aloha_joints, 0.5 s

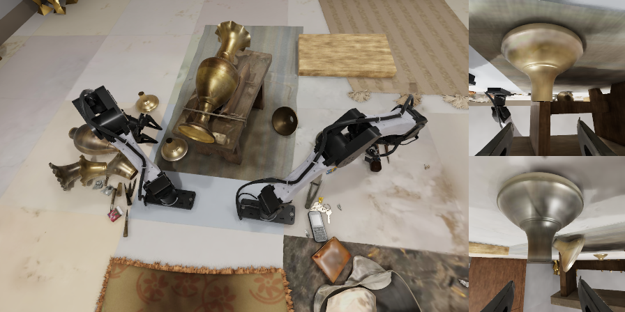R joints -57 131 110 -85 -44 69, 315 -450 115, 48 54 -69, -75 66 0, 62. L joints 46 112 77 -92 35 -37, 226 291 112, 7 -74 -67, 100 9 1, 63. Camera -247 -184 855, 48 16 -86, 17 -98 -8
[0.805, 1.961, 1.351, -1.598, 0.604, -0.644, 0.68, -0.986, 2.279, 1.917, -1.481, -0.766, 1.207, 0.68]

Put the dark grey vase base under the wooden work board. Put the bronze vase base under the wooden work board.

[0.806, 1.961, 1.350, -1.598, 0.605, -0.645, 0.67, -0.999, 2.292, 1.936, -1.468, -0.794, 1.248, 0.68]
